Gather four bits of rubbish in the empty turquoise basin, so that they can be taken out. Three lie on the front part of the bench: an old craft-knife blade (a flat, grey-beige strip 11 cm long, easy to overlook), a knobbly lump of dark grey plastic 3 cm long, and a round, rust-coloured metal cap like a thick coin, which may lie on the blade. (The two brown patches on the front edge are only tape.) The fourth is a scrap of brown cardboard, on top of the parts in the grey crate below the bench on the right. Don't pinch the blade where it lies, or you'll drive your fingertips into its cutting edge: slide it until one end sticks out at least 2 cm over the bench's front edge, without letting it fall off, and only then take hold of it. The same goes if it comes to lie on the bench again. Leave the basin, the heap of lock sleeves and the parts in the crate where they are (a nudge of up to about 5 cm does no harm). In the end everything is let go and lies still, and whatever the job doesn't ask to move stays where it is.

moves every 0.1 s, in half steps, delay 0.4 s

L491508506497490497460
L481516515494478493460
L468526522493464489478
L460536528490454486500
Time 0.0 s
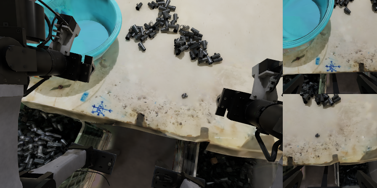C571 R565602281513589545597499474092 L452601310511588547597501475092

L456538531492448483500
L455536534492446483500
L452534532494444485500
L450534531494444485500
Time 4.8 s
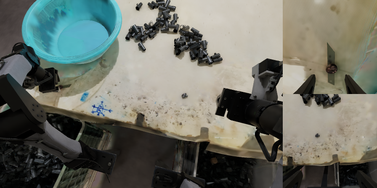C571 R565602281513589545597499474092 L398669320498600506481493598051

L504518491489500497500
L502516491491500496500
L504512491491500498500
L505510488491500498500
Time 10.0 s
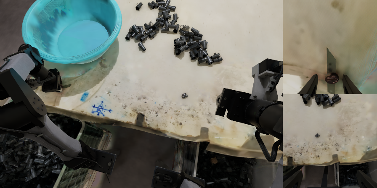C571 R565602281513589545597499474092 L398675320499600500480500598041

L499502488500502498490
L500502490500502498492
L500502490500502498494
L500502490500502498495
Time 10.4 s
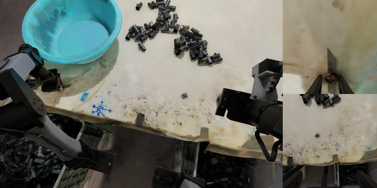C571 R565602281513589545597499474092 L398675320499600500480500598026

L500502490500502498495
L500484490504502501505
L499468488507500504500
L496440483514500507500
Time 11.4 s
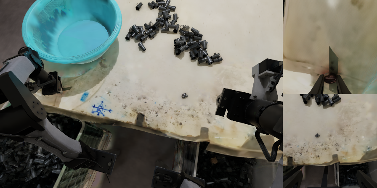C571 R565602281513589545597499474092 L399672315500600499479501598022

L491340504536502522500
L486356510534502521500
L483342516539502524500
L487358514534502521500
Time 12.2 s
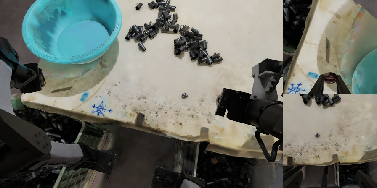C571 R565602281513589545597499474092 L397642313488598518476479595022

L492430508522502513500
L490430511524504515500
L489430513524504515500
L489434513524504515500
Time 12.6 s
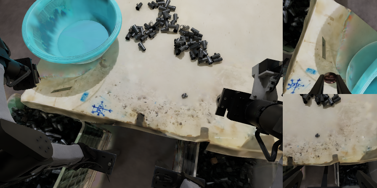C571 R565602281513589545597499474092 L397635313486596522477475594022

L491448514519502512500
L496474509512502505500
L497494511
L498502509
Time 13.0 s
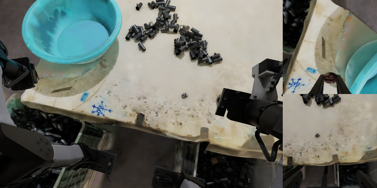C571 R565602281513589545597499474092 L397631313483595525478472593022

L498502509
L498502509
L498504507
L499504504
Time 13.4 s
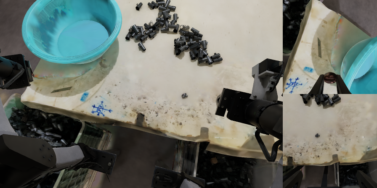C571 R565602281513589545597499474092 L396626313480593530479466592022

L500506502
L500506500
L500506498
L501506498
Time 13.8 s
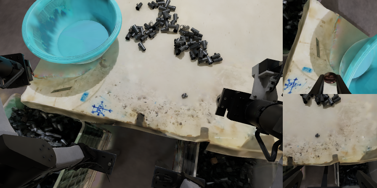C571 R565602281513589545597499474092 L396626314480593532480464591022

L501506498
L501506498
L500506498
L501506498
L501508529503506503500
L502508559508512506500
L502510567510514508500
L508506583513518511500
L511496594518520514500
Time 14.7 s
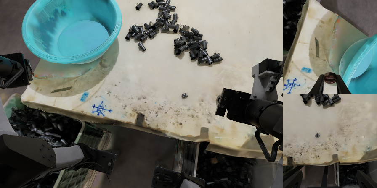C571 R565602281513589545597499474092 L396625314480592532480464591022

L513494604520522516500
L509492586517518512500
L509486588520518514500
L515480595522518515500
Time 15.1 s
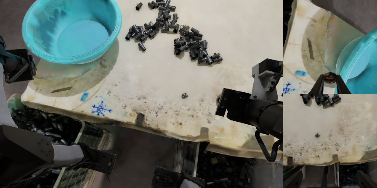C571 R565602281513589545597499474092 L396628322480591537486460591022

L523478610527522516500
L518480592522518513500
L518482590522518513500
L521482596522518513500
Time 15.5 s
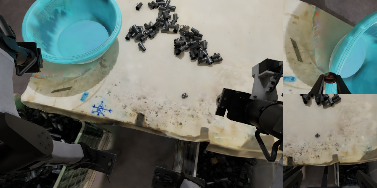C571 R565602281513589545597499474092 L398630333480588543495455589022

L532484607524522513500
L528484590519518512500
L525498585515516511500
L525508585510516508500
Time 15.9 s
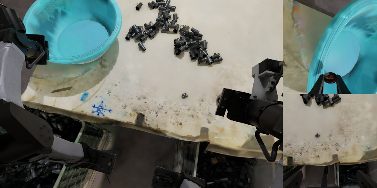C571 R565602281513589545597499474092 L402631345480584551505449586022

L529522592508518508500
L526518574506516507500
L521530561499514506500
L516536556495512503500
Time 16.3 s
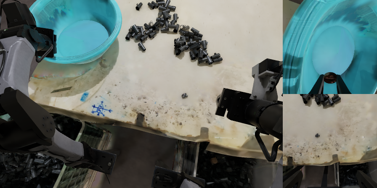C571 R565602281513589545597499474092 L406634355482581556513445583022

L514552558490512502500
L517548543490510502500
L520560532484510502500
L518562531480512501500
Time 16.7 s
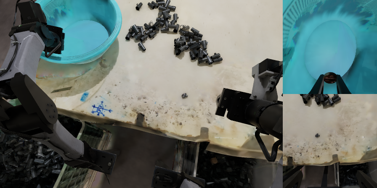C571 R565602281513589545597499474092 L409641364485582556519447583022

L517572535475512500500
L517566520477510499500
L520568507475508498500
L519560502477508497500
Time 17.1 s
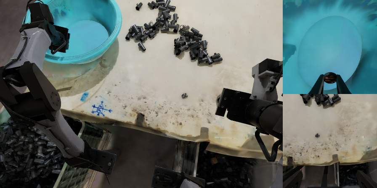C571 R565602281513589545597499474092 L409650371487585552522452585022

L516552508479508499500
L517544502482508500500
L519542495482506500500
L519536493484506500500
